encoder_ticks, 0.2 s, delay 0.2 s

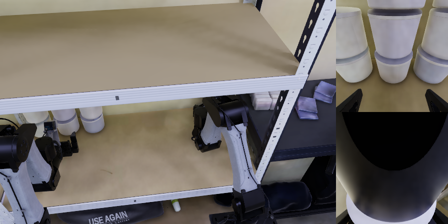R joints 12 134 50 76 41 4, 498 -325 41, 86 -50 -11, -50 -86 2, 87. L joints -3 105 16 75 -2 -1, 389 298 70, 97 -1 -24, -1 -100 0, 94. Camera -346 -19 880, 71 -9 -70, -13 -99 0
2179,3567,2612,2907,2519,2096,87,2015,3243,2231,2904,2022,2041,94

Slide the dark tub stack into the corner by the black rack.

2165,3557,2600,2899,2546,2104,77,2015,3243,2231,2904,2022,2041,95
